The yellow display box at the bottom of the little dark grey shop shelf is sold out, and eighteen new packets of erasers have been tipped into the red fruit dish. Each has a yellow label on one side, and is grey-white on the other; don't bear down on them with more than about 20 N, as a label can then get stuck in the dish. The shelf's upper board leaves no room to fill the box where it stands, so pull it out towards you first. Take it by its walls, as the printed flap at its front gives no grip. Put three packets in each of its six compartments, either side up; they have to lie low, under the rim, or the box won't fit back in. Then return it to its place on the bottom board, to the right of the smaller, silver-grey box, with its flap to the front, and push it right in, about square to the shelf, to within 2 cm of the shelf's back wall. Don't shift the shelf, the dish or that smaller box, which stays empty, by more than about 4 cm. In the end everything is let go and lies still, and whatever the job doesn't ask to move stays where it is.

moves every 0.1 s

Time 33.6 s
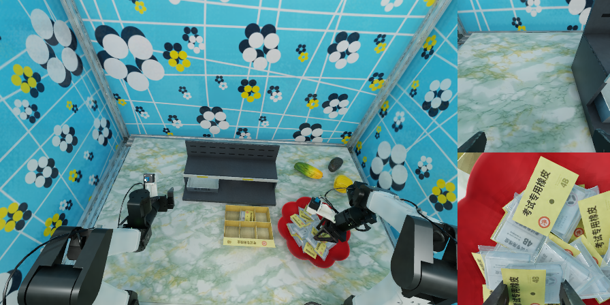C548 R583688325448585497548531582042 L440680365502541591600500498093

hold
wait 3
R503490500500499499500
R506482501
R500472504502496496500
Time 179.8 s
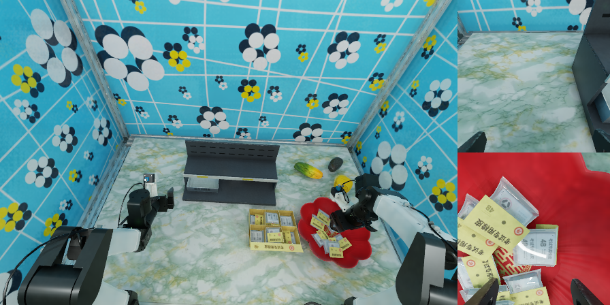C548 R607688333501599514597496522064 L440680365502541591600500498093

R502520510
R502519510503499500500
R502516509503499500500
R502514508503499500500
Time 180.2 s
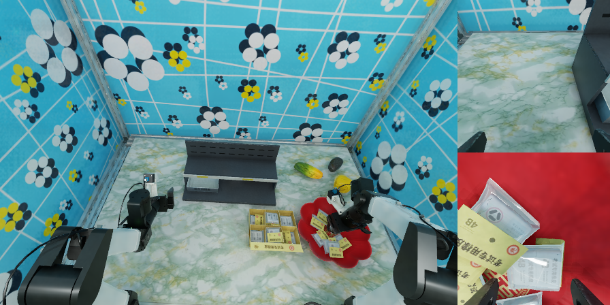C548 R607695335500599515597497522064 L440680365502541591600500498093

R502508507
R502503505
R501500503
R501499500
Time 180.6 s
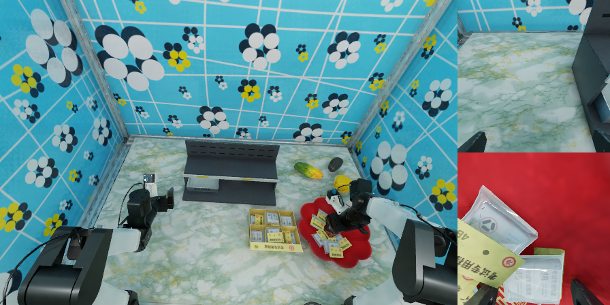C548 R607697336500599516597496522064 L440680365502541591600500498093

R501499499501499499495
R501499499501499499495
R501499499501499499494
R501498499501499499494
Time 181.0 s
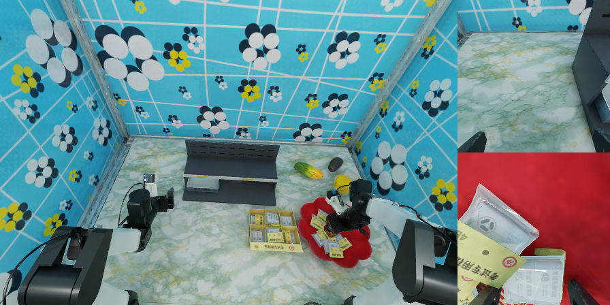C548 R607697336500599516597496522057 L440680365502541591600500498093

R501498500501499499494
R501497500501500499494
R502497500501500499494
R502497501500500499494
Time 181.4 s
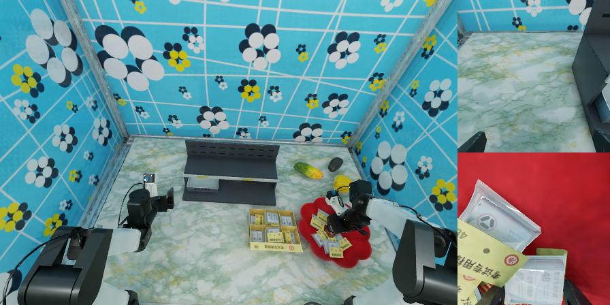C548 R607697335499599516597497522049 L440680365502541591600500498093

R502497501501500499494
R502497501501500499494
R502497501501500499494
R501498501500500499494
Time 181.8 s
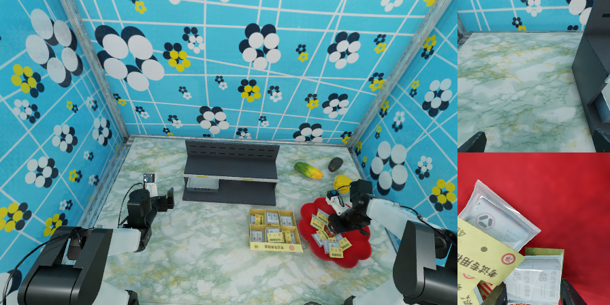C548 R607697335500599517597496523044 L440680365502541591600500498093

R501499501500500500494
R501500501500500500495
R500500501500500500507
hold
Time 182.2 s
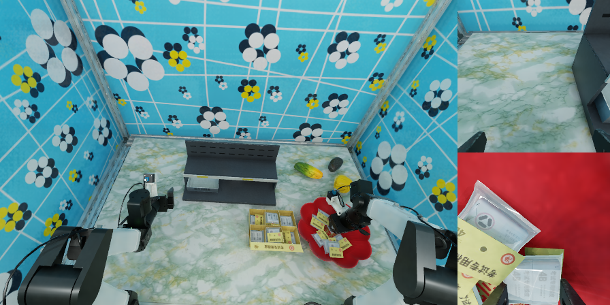C548 R607697335500599517597496522042 L440680365502541591600500498093

hold
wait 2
R499490500500499500500
R499481498500498500500
R494465499500491500500
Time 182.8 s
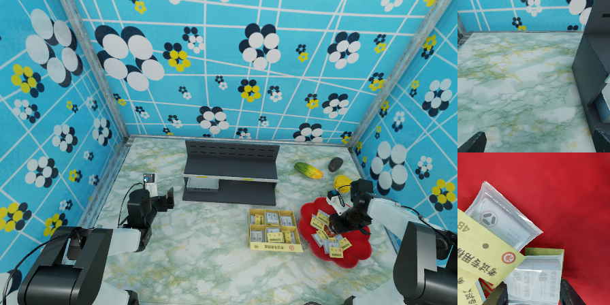C548 R607695335500599516597496524043 L440680365502541591600500498093

R489452500500483500500
R477452500499476500500
R465460497497471501500
R443478493494466501500
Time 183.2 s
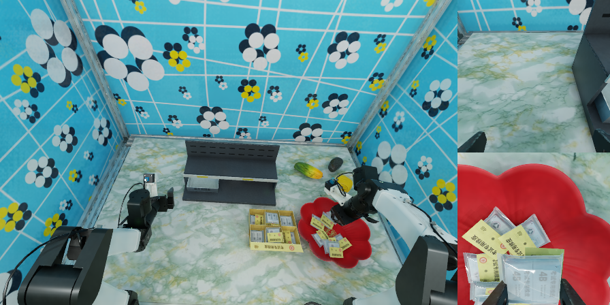C548 R602680338499598519590492544043 L440680365502541591600500498093

R430490492493463502500
R419496493493460502500
R417498497494459502500
R417501500494459501500
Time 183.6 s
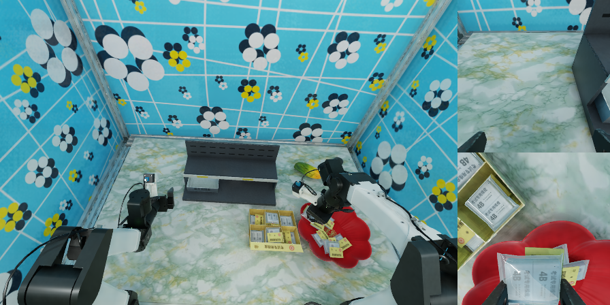C548 R577677338493599513562494578043 L440680365502541591600500498093

R418504499494459501500
R423504498494462501500
R427503498494464501500
R439505497495470501500
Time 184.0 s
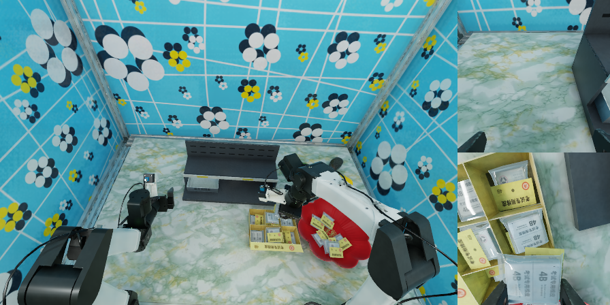C548 R551678341490599507526496596043 L440680365502541591600500498093

R448507496495475500500
R462511494495481500500
R469513494495486500500
R478516494495491500500
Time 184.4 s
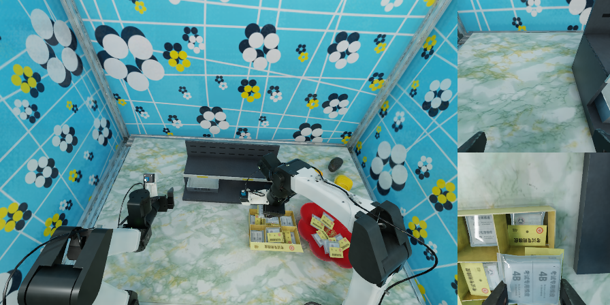C548 R539680342489599504507497600043 L440680365502541591600500498093

R482517494495494501500
R487513495496497501500
R490508496497498502500
R492505497497498502500
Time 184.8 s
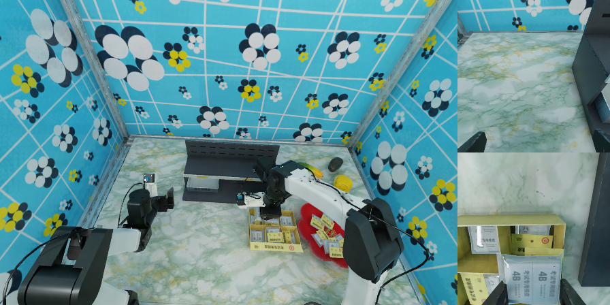C548 R537682341490600502505499600043 L440680365502541591600500498093

R493505497497498502500
R493505496497498501500
R493505496497499501500
R494504497
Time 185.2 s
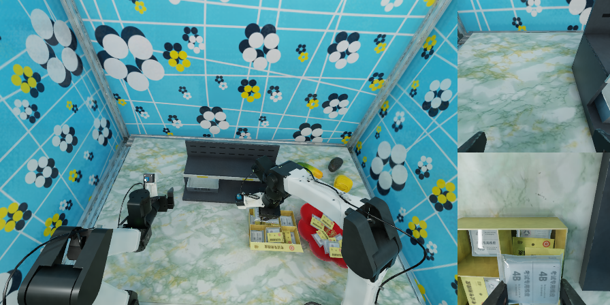C548 R536683341490599500504500600043 L440680365502541591600500498093

R496502497
R498501499
hold
hold
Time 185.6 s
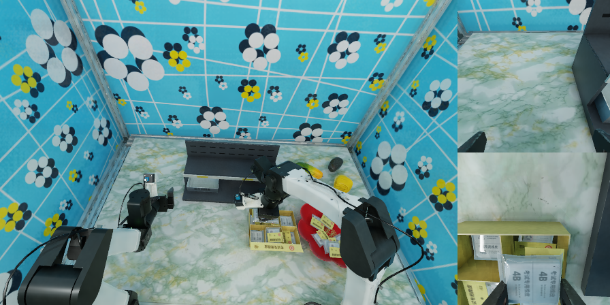C548 R535684340489599499503501600043 L440680365502541591600500498093

hold
R498502500
R496505499
R496505499
R498504499
R500502500
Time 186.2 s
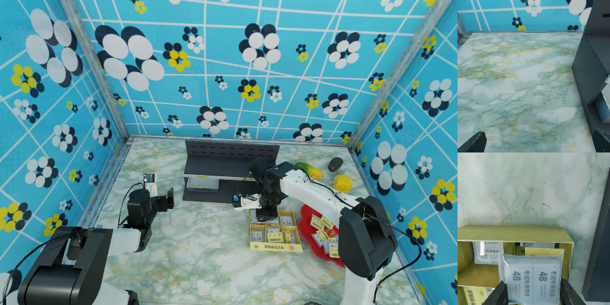C548 R534685340489599499502501600043 L440680365502541591600500498093

R502503500
R502505500
R502505499
R502505499
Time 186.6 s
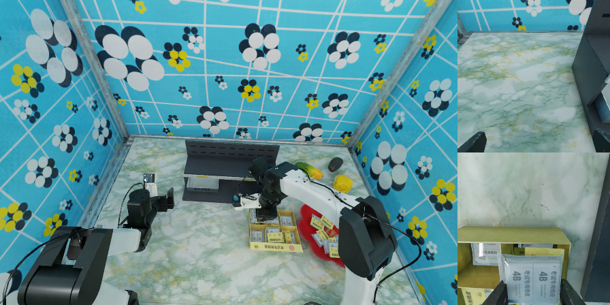C548 R534685340488599500502501600043 L440680365502541591600500498093

R503505498499501499514
R503505497499501499511
R503505497499501499506
R503505497
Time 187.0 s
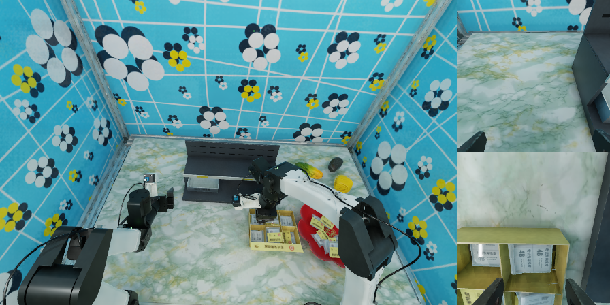C548 R534685341488599500502500600054 L440680365502541591600500498093

R504505497
R504504497
R503503498
R502501499
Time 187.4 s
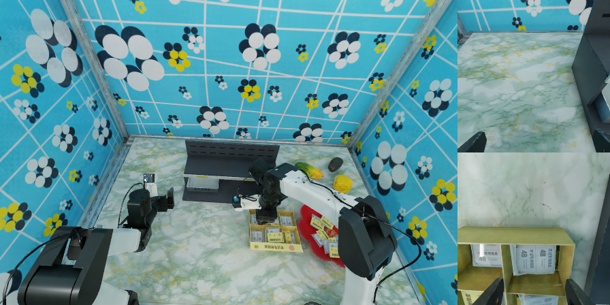C548 R534686340489599499503501600054 L440680365502541591600500498093

hold
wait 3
R501491501
R502483500
R509476502500502500500
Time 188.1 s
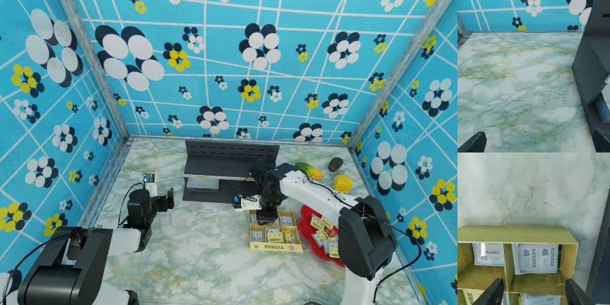C548 R535685339489599498503502600054 L440680365502541591600500498093

R516470504501504501500
R533473504501508502500
R549475504501512502500
R565479502500515502500
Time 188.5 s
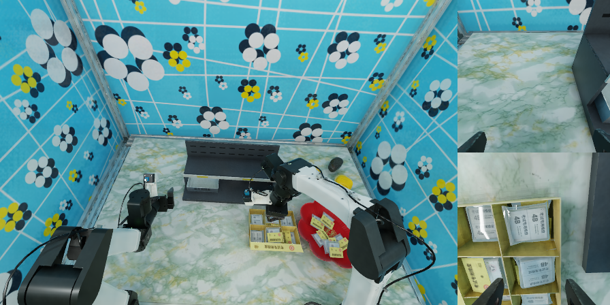C548 R546681341489599499514503599054 L440680365502541591600500498093

R572485499498516502500
R574490498497516502512
R573492498497515502512
R572493498498514503508
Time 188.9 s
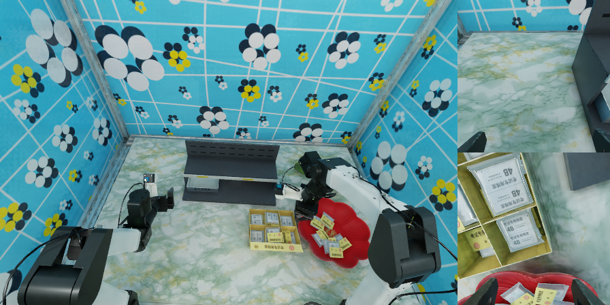C548 R572680342488599498537506593065 L440680365502541591600500498093

R571494497498513503500
R566495497498512503500
R561495497499510502500
R547498497499507502500
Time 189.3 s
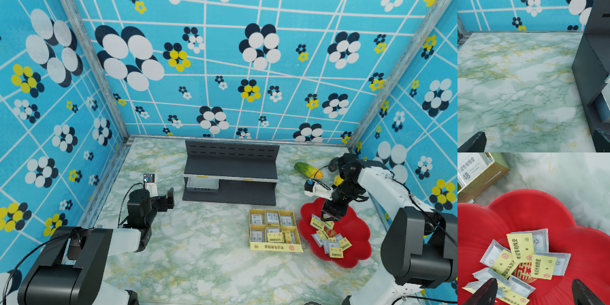C548 R595680341487599499554508584066 L440680365502541591600500498093

R538500499499505502500
R522505500499502502500
R512507502
R503503503
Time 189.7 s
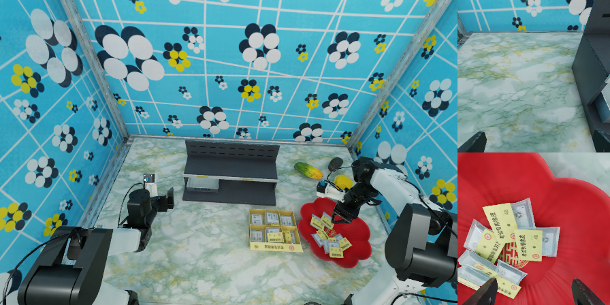C548 R603682340486599498558510581066 L440680365502541591600500498093

R501500503
hold
hold
hold
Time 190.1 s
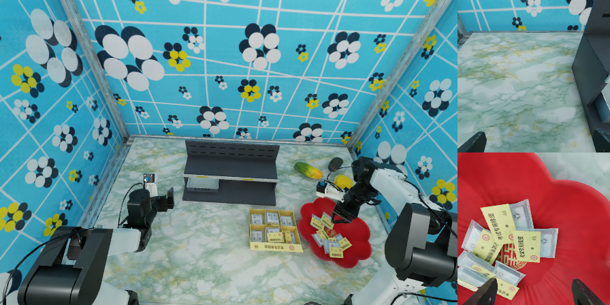C548 R603683341486599498558510581066 L440680365502541591600500498093

R499507501
R498515501501500502500
R498522500
R497526499
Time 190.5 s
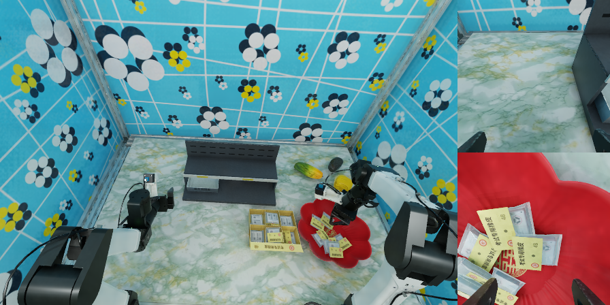C548 R603687340485599498557510582066 L440680365502541591600500498093

R498525502
R498523504
R497519504
R497517504
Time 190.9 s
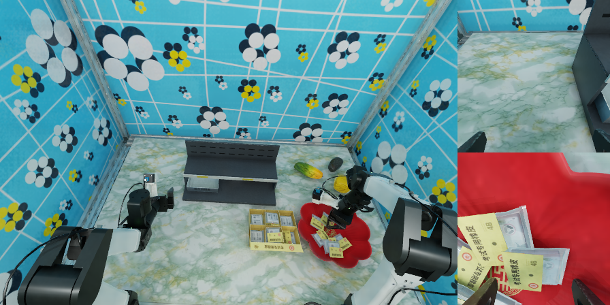C548 R603694340484599498557510582066 L440680365502541591600500498093

R498511502
R498506501
R497506499
R497506498
R497506498500501500495
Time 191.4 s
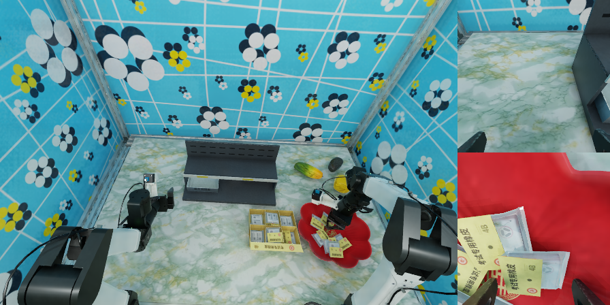C548 R603695340484599499557510582065 L440680365502541591600500498093

R497505498500501500495
R497505498500501500494
R497505498500500500494
R497505498500500500494
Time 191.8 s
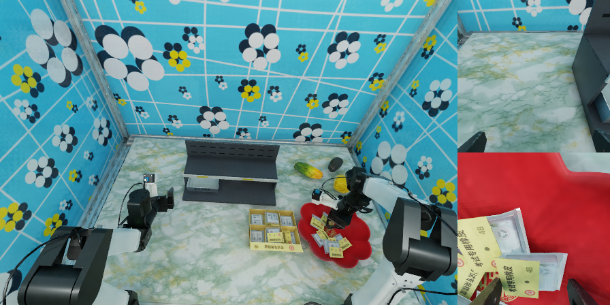C548 R603695341485599500557509581057 L440680365502541591600500498093

R497504498500500500494
R497504497500500500494
R497503498499500500494
R498501499500500500494
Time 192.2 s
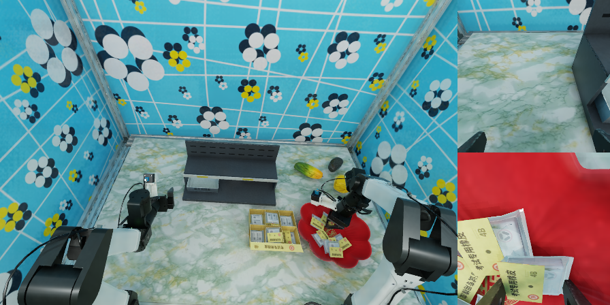C548 R602696340484599500557509582048 L440680365502541591600500498093

R499500500500501500494
R500500500500501500494
R500499500500501500494
R500499500500500500494
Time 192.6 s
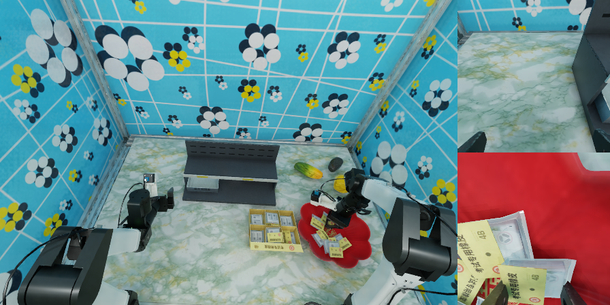C548 R602696340484599500558509581044 L440680365502541591600500498093

R500499500500500500494
R500499500500500500507
hold
hold
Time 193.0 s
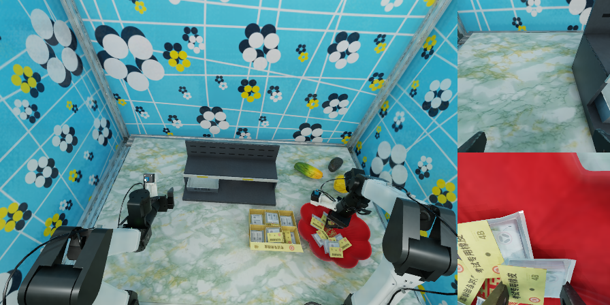C548 R602696340484599500558509581043 L440680365502541591600500498093

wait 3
R501490500
R501482500500499500500
R497465500500496498500
R493451502501492496500
R482447502502488494500
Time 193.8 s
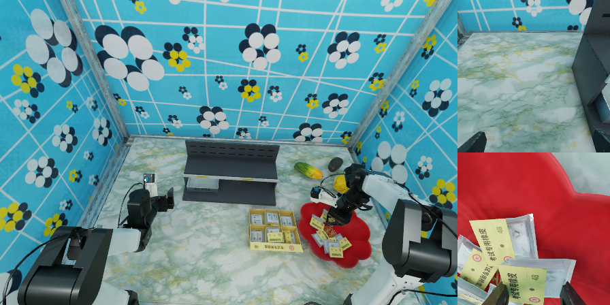C548 R600689341485599499555509583043 L440680365502541591600500498093

R475451498501486493500
R459468493499484492500
R448481491498484491500
R438489493499484489500
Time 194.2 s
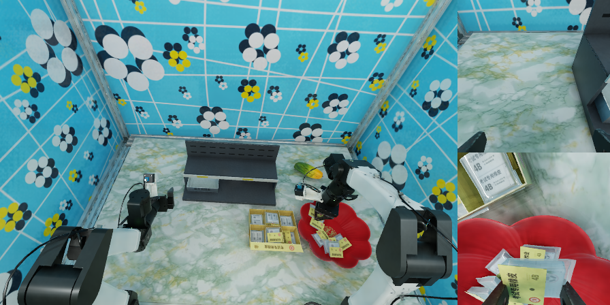C548 R583681340491599495537508593043 L440680365502541591600500498093

R435490497501485489500
R435490501502486489500
R435494503502487489500
R439499503501488488500
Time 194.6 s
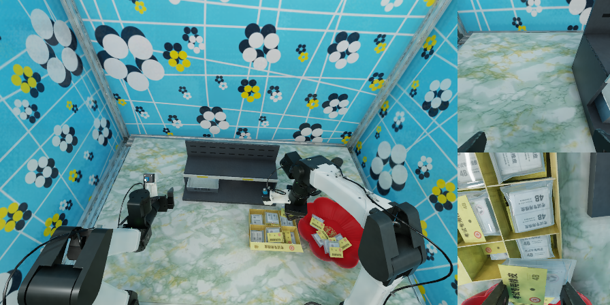C548 R557679340500600495517505598043 L440680365502541591600500498093

R443500502501489488500
R455500503501491490500
R464501503501493491500
R477504502501496492500
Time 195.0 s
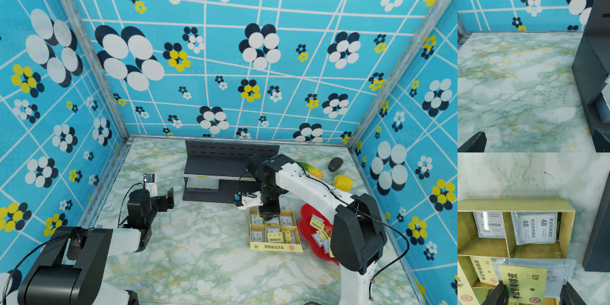C548 R538681340507600495504504600043 L440680365502541591600500498093

R483507502501498493500
R490509502501499494500
R494509504501500496500
R498505506502500497500
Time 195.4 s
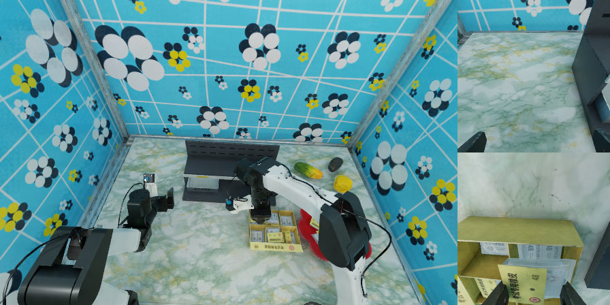C548 R534684338511599494502506600043 L440680365502541591600500498093

R500501507503500498500
R500499508503500498500
R500498508503500498500
R500498508503500498500
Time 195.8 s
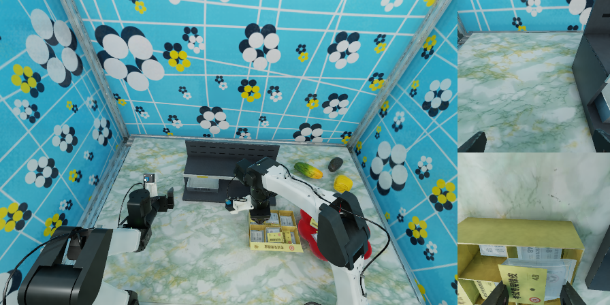C548 R534685339511599494503506600043 L440680365502541591600500498093

R501499507503500498500
R501499505
R501500503
hold
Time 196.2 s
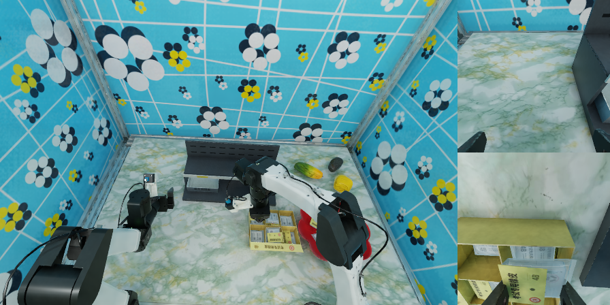C548 R534685340513599496503504600043 L440680365502541591600500498093

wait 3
R502501499
R503502499
R503502499
R503502499
R503503499
R503504499
R503504499
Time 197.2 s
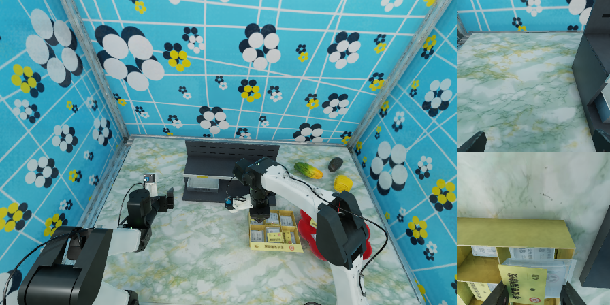C548 R534685340513599496503504600043 L440680365502541591600500498093

R503502500
R502501501500500501514
R502500500500500501511
R501500499500500501506
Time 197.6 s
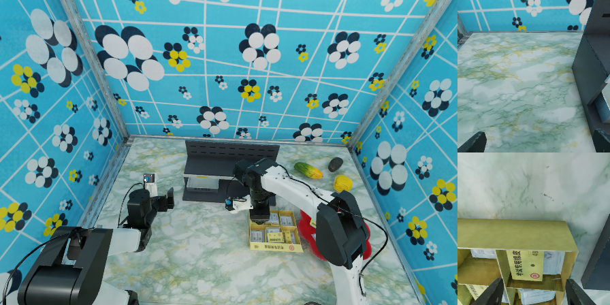C548 R534686340513599496503504600055 L440680365502541591600500498093

hold
R500497500
R500496501
R500496501
R501496501
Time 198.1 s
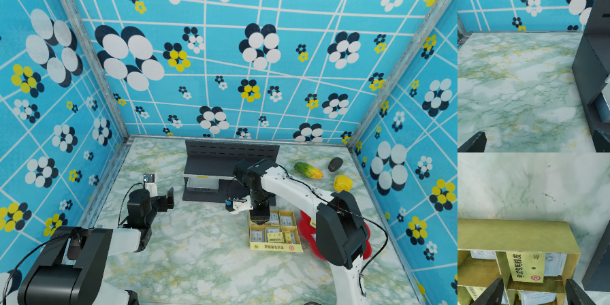C548 R534687340514599496502504600055 L440680365502541591600500498093

R501496501
R500497501
R500498500
hold
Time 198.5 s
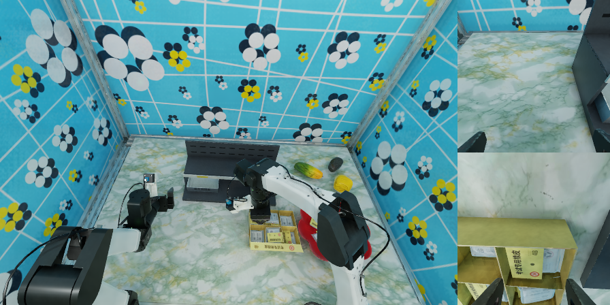C548 R535686340513599497502503600055 L440680365502541591600500498093

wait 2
R500492499
R501483499
R509477499500502501500
R517473501500504502500
R536478501500509504500
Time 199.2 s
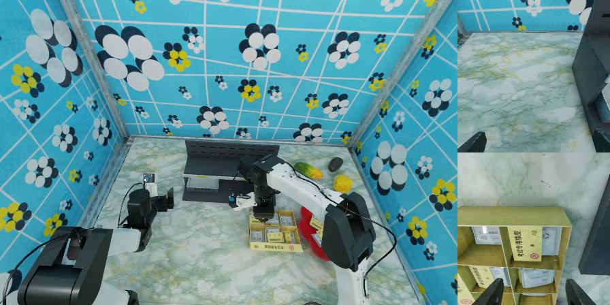C548 R538680341512599497505502600055 L440680365502541591600500498093

R550486499499512505500
R563496495498514507500
R566500498499515509500
R566503501500515511512
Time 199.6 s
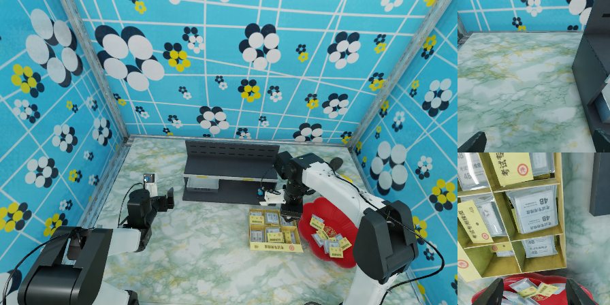C548 R562677338506600494524504597057 L440680365502541591600500498093

R565504504502515511512
R558507504502513511507
R553508504502511510500
R540510505501508509500
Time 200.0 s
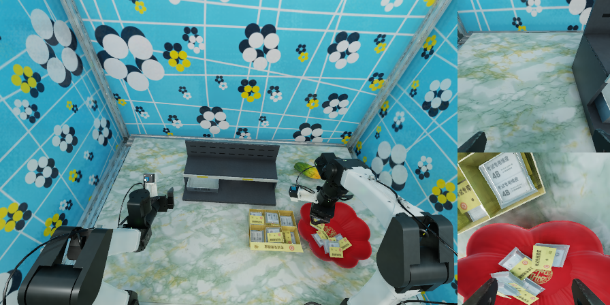C548 R585678338497600496542505590065 L440680365502541591600500498093

R532511505501506509500
R517513504501503507500
R506515503501500506500
R498513502500499504500
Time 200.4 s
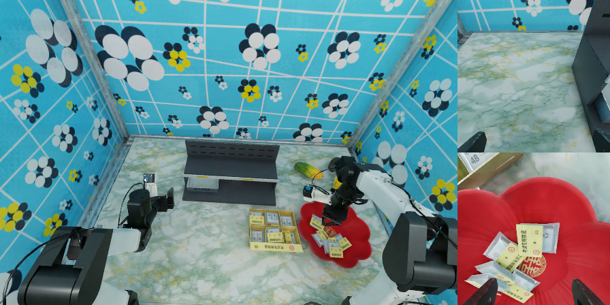C548 R593681338492600497547506588065 L440680365502541591600500498093

R495509503500499503500
R495506504500499503500
R495505503
R495505502
